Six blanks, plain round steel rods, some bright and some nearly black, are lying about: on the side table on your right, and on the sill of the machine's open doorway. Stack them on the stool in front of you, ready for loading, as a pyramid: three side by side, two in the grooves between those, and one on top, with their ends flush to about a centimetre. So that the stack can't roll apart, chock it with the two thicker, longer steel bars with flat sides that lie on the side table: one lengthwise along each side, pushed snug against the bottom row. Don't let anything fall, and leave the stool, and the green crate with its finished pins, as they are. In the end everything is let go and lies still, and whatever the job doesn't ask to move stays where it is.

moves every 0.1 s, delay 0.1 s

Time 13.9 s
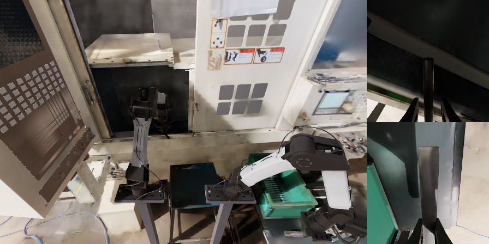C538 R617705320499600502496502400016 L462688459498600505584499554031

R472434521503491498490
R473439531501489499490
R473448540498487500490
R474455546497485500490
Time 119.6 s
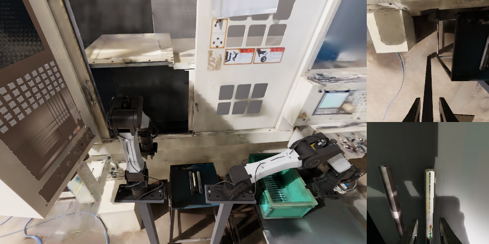C538 R667723368505600499502499400029 L446696412500600504600500504026

R502506498
R501505498
R501503499
hold
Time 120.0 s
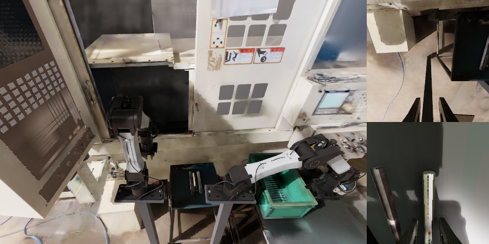C538 R667724368505600499502499400029 L446696412500600504600500504026

hold
hold
R500500500500501500470
R500500500500501500470
R500500500500501500489
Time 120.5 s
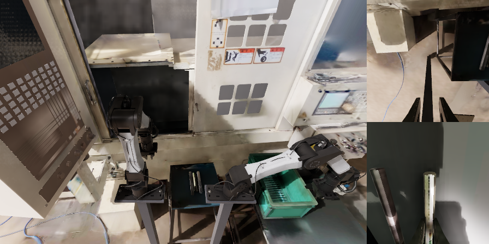C538 R667724368505600499502499400011 L446696412500600504600500504026

R500500499500501500489
R500500500500501500489
R503491500500501499490
R507482501500501497490
R503465502501500498490
R498448503501499499490
R498425503503497496490
R503406503505495491490
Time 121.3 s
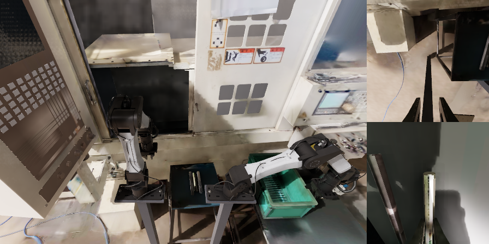C538 R664721368501600499502499400012 L446696412500600504600500504026

R505422502505496490490
R497426500505495491490
R483431499505493494490
R469428501505491494490
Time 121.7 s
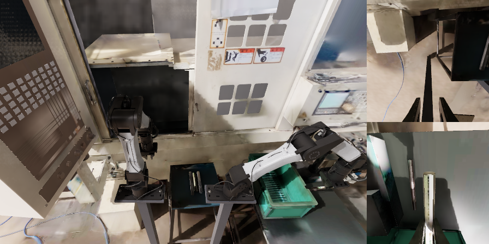C538 R664697368508600505507504400012 L446696412500600504600500504026

R466419504506490491490
R459422508505488490490
R452431511504488492490
R449451513502488495490
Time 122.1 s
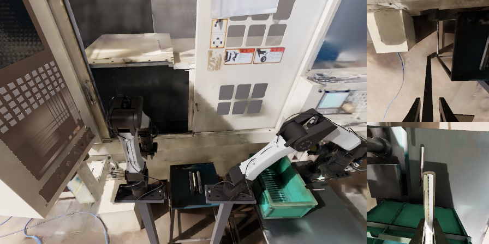C538 R653675368516598510516508402012 L446696412500600504600500504026

R451466514501489496490
R452475518500489497490
R452480520500488498490
R453481520500488497490
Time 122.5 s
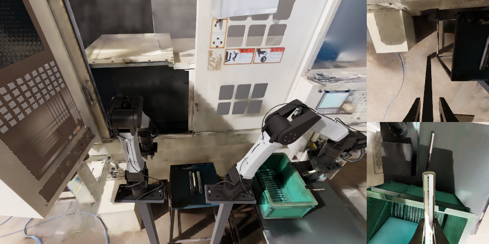C538 R640669371516598512524508403012 L446696412500600504600500504026

R453483518500488497490
R452487518499488498490
R452491518499488498490
R452494518499488498490
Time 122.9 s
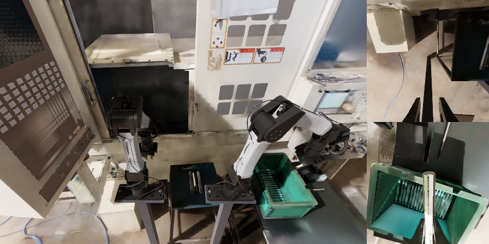C538 R627665376515598513535507406012 L446696412500600504600500504026

R452497517498488498490
R453499516498488498490
R455501516498488498490
R456503515497488498490
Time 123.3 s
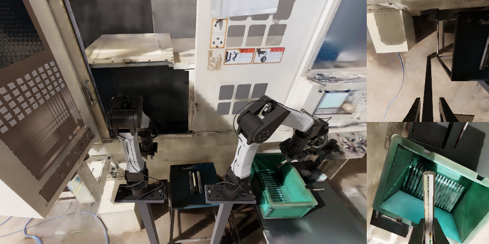C538 R612666383513598514547507412012 L446696412500600504600500504026

R456505515497488498490
R457506514497488498490
R457508513498489498490
R458510512498489498490
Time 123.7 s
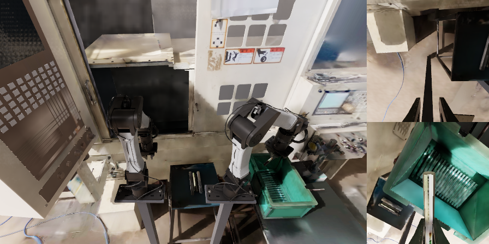C538 R599668389510598515560506420012 L446696412500600504600500504026

R458511511497489499490
R459513511497489499490
R460514511497489499490
R460515509497489499490
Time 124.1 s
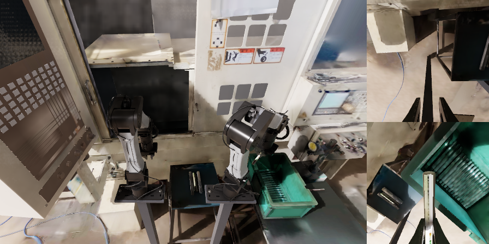C538 R584673396506599514574505432012 L446696412500600504600500504026

R461517508497490499490
R461519507498490499490
R462520506497490499490
R463522504497491499490
